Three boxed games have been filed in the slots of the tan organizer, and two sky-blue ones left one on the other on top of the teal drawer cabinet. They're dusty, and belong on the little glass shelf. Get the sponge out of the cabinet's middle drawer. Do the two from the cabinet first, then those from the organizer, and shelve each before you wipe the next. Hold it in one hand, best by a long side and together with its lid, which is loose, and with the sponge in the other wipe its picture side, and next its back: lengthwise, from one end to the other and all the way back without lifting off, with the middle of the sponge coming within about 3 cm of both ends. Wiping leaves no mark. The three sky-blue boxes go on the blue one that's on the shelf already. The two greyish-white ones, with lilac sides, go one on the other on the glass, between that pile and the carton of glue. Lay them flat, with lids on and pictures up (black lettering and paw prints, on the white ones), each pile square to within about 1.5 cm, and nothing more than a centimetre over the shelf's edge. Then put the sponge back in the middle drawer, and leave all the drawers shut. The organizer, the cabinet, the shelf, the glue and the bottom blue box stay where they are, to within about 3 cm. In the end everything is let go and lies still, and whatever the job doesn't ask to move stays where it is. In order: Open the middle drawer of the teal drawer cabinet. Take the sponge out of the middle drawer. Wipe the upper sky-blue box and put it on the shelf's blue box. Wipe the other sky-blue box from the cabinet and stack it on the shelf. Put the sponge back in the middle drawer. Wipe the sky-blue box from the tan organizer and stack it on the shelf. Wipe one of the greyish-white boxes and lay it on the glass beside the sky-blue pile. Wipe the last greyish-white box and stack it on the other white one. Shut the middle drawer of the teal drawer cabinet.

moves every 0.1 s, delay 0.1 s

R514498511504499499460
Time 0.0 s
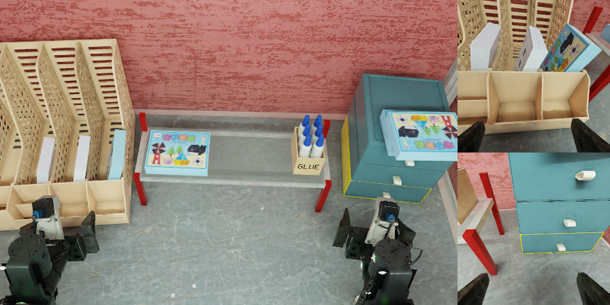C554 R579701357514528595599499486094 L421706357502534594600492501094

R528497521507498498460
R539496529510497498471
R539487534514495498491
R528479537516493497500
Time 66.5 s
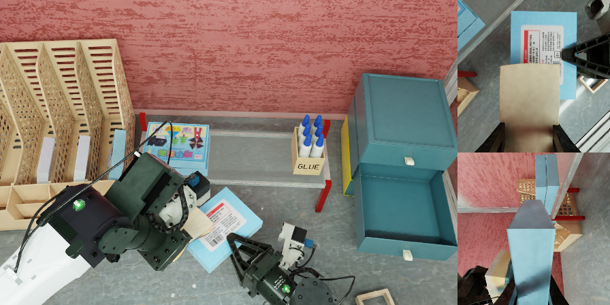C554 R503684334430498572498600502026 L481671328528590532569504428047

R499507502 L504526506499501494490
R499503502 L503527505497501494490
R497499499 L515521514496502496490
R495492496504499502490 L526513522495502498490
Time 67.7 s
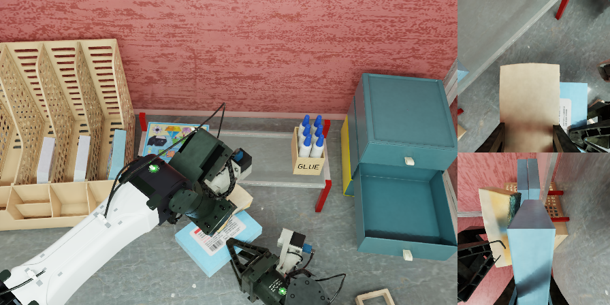C554 R503691334432507573505600495026 L501682349533589531569500427047

R495482494507497505490 L491506487496500501490
R497482496507496505490 L479498479499499500490
R499482498507496505490 L471498472499498500490
R502480502507498505490 L466498470498497501490
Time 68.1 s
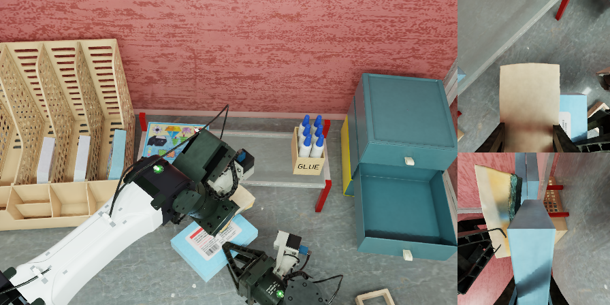C554 R501691332430508571505600494026 L499682347533589531569500428047

R505481505507500505490 L467502472498497501490
R506482507507501505490 L468506473497497502490
R505483506506501505490 L468506474497497502490
R505483507506501505490 L467506473496496502490
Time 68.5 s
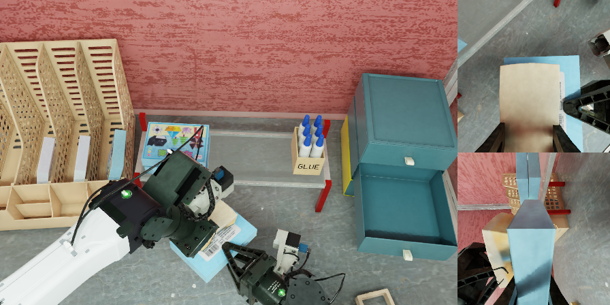C554 R501690332428507569505600495026 L491681337534589532570499428047

R506483508506501505490 L466507472496496503490
R506483508506501505490 L465508471495496503490
R505483508506501505490 L473508480495497503490
R504484507506501505490 L482507488496497503490
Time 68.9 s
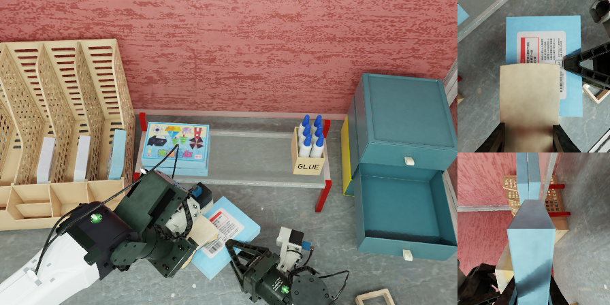C554 R503690334428507569504600495026 L483681329533589532571499430047

R501488503506501504490 L490475492501500502490
R499493499505502504490 L492444491505503500490
R494485500520504488490 L488423490509503498490
R492482504533507470490 L485415491512502496490
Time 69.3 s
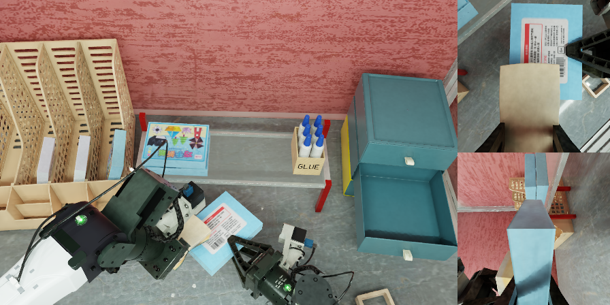C554 R504687334429502571502600500026 L481673328533588534572500430047

R489482506544509455490 L470445482507498499490
R490481509549511448490 L458474477501494502490
R493489510549513443490 L446501471496491503490
R494497510548514438490 L439513470494488501490
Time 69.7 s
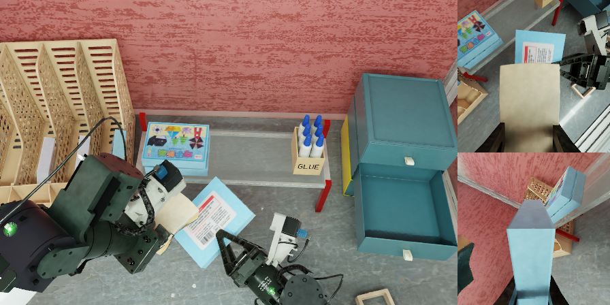C554 R499679336433497574536586537026 L474654324538581544573503432047

R495504511546514435490 L436516471495487501490
R494508513545513433490 L438513472497488500490
R494507513543512432490 L441511474498488499490
R493508512542512430490 L442512474498489499490
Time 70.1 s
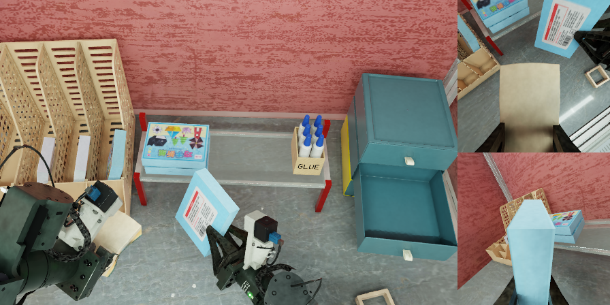C554 R497676338440498580576529558026 L452657316529582549584502446047

R493509511540512429490 L464509481498495500490
R492508511539512428490 L486506488
R493508512537512427490 L502504494497506500490
R493507512536512427490 L504504497497505500490
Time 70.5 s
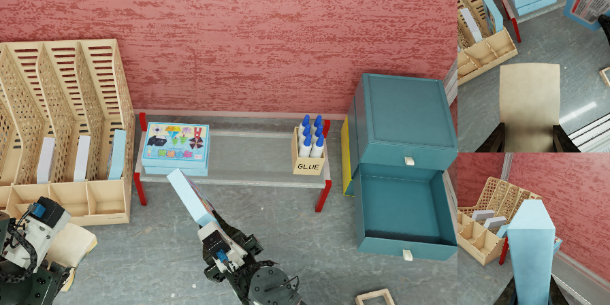C554 R494672341448499585577456547026 L439659312524582553590502456047

R493507512534512427490 L503504498497504500490
R492508512532512427490 L502504498497503500490
R484510518524517435490 L502504498497503500490
R478511524517523444490 L502504498498503500490
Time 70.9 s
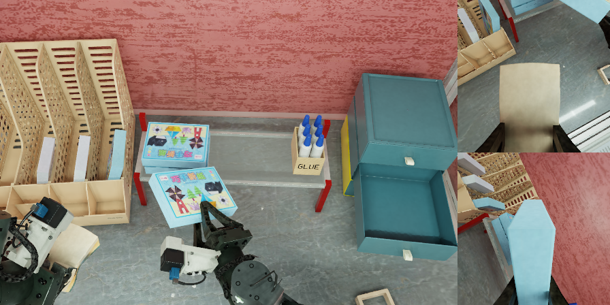C554 R491669344457500590534407516026 L440659312525582552589501455047

R468516533508532460490 L502503498498503500490
R466520539501539472490 L502503498498503500490
R478522545498537483490 L502502498498503500490
R492524546496533489490 L502502498498503500490
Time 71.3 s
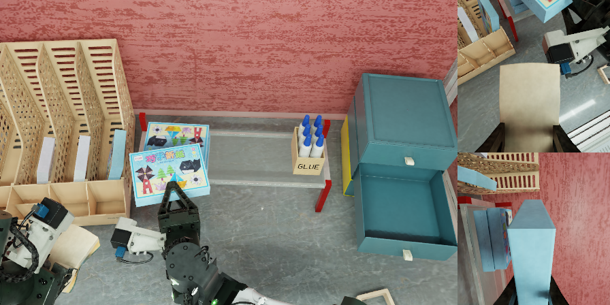C554 R476668355482499598503400500026 L440659312525582551589501454047

R506524544497522493490 L502502498498503500490
R510525544497514495490 L502502498498503500490
R510525530497507495490 L502502498498503500490
R505523516497504494490 L501502499
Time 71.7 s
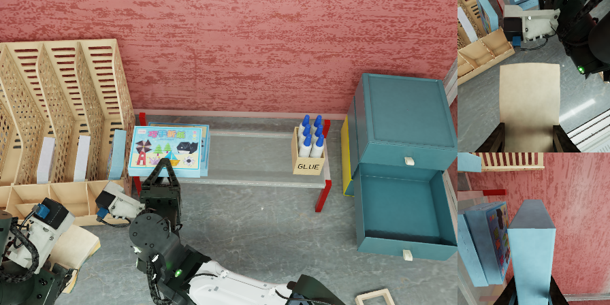C554 R475669368503499600502400499026 L440659311526582550588501453047

R499519505497501495490 L500501499
R495517501497500495490
R494517500497499495490
R494517500497500495490
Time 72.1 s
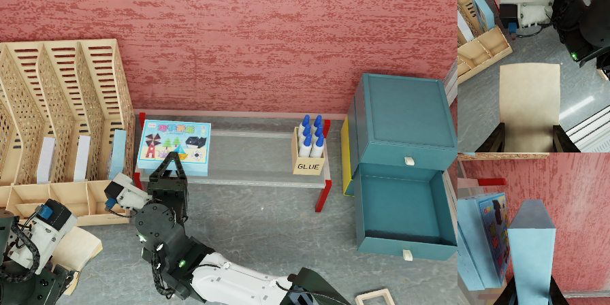C554 R478670371506500600501400499026 L440660311527583549587500451047

R494517500497500495490
R495518500497500495490
R495518500497500495490
R495518500497500495490
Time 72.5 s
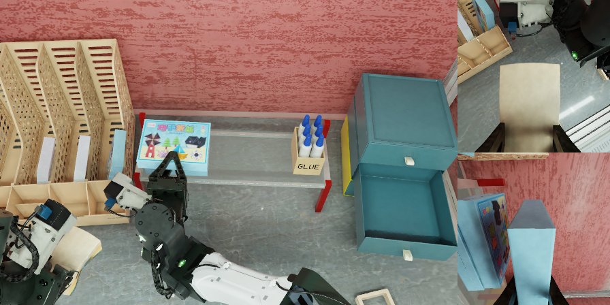C554 R477670371506499600501400499026 L440660311527583549588500452047

R495518500497500495490
R495518500497500495490
R495518500497500495490
R496517500497500496490
R497513500498500497490
R499506501
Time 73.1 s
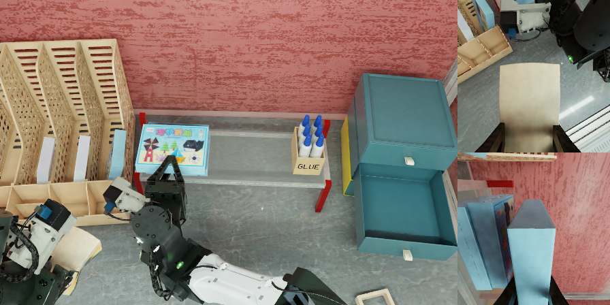C554 R476674371505501600498400502026 L440660311526583549588500452047

hold
hold
hold
R500505508 L500498500
R500510516502500502490 L500498500501499499490
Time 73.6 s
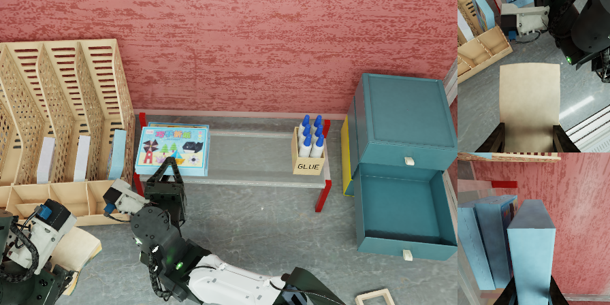C554 R476675371505502600497400502026 L440660311526583549588500452047

R501517516 L500498500
R502520513 L500498500
R503511509501499501537 L500498500
R502504505501499501537 L500498500
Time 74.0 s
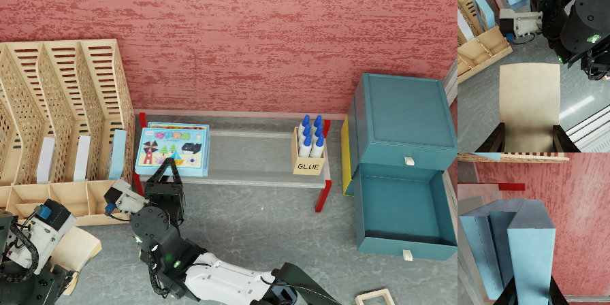C554 R475680374506501600498400501029 L440660311526583549588500452047

R502503504500499500530 L500498500
R502504504
R502505504
R502504504
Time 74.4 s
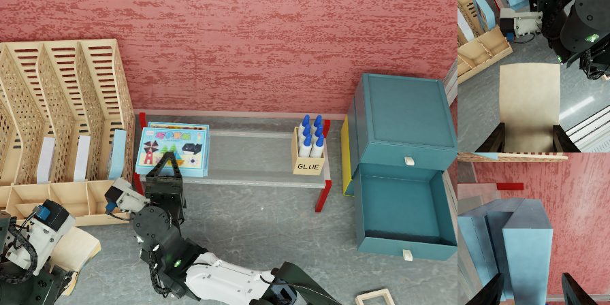C554 R475680374506500600499400501062 L440660311527583549588500452047

R502505503
R504497487500500500500
R506489470
R507489466
R505483467
R502484482502500503460
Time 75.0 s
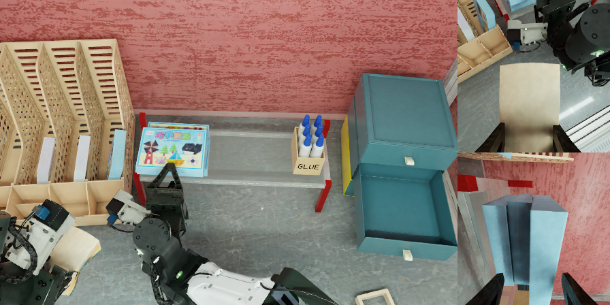C554 R475682368505502600496400502062 L440660311527583549588500452047

R503495495501500502460
R502505503500500500471
R500509507499499499492
R502512515498500498500
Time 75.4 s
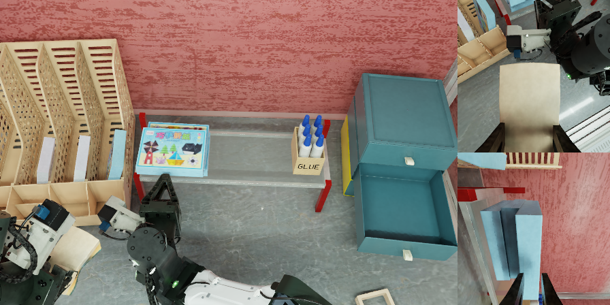C554 R473679364504501600498400501017 L440660311527583549588500452047

R504515522497500496500
R505515526497500496500
R504515526497499496500
R502514524497498496500
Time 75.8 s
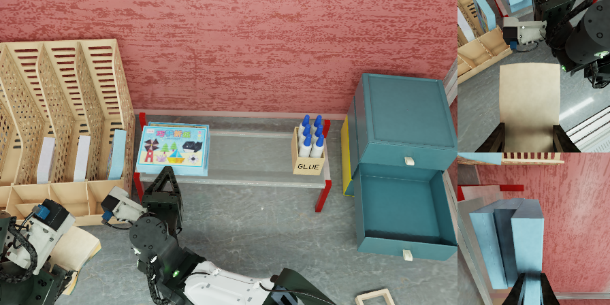C554 R474679370506500600499400500015 L440660311527583550588500452047

R501515524497498496500
R501515517496498496500
R501515511496498496500
R505502483498497498500
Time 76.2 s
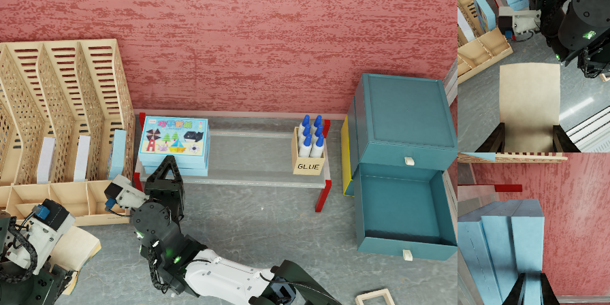C554 R475679376505500600499400500015 L440660311527583550588500452047

R508488459500495501500
R516486449501487501500 L518501525501496488490
R516472447503480505500 L536501550502492475490
R527466460505471508540 L550503564501491465490
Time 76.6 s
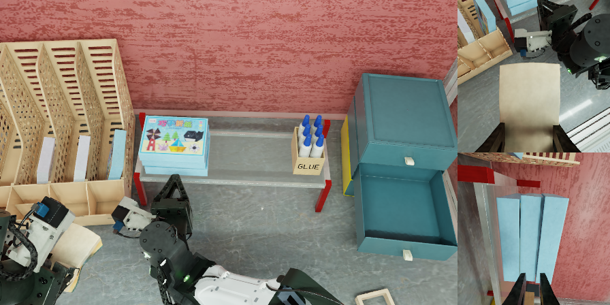C554 R478684365499505600492400505015 L442658313530580552589496454047

R535471471504466507540 L556506567499492460490
R542480477503458505540 L556503560497494458490
R540483476503452504524 L556496553498495456490
R534486470502445503515 L554491544498498456490
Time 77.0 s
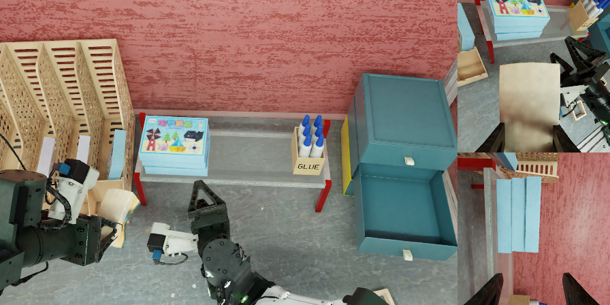C554 R493678357470504595495400503069 L456664332550569552586463465047

R528489462502441502500 L552494539495501457490
R524490456501437501500 L549497530492505459490
R524493451500435500500 L547497523491507461490
R522497449499435500500 L543498513490510463490
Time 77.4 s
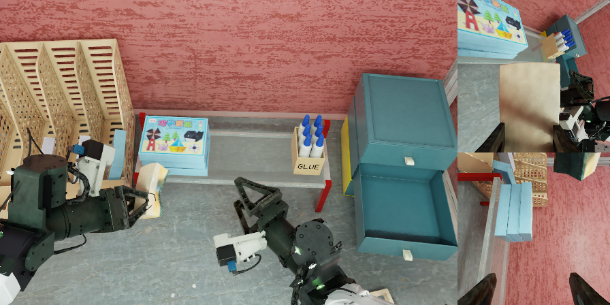C554 R509674355432502573498400501078 L469665345572548550566430473047

R523501448497435500500 L540498506489512465490
R513500450498441500500 L536500498488515468490
R504502452497448500500 L533502492488517470490
R488504456496461499500 L528505483487520473490
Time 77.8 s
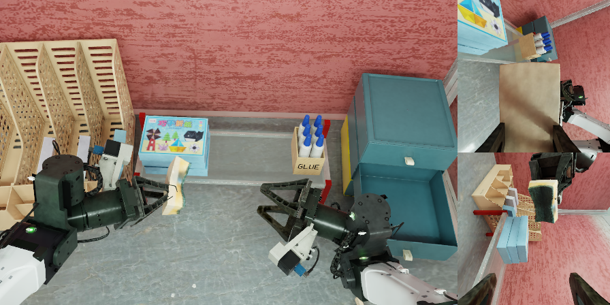C554 R518672349405500532499400498078 L479667348588527539537409480047

R477503463496471499500 L525506477486522476490
R482503475496482499500 L521508470486523480490
R490506484495490499500 L519509465487523484490
R499509491493495499500 L520509466489521488490
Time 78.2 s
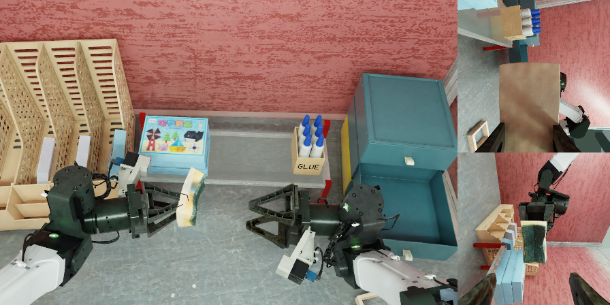C554 R511670340400500505500400495078 L485671344597511520512401492047

R501508495493497499500 L522508469491518491490
R502509496493498498500 L528506477494513494490
R502508496493498498500 L532505483495509496490
R502508496494499499500 L523505490497505498490
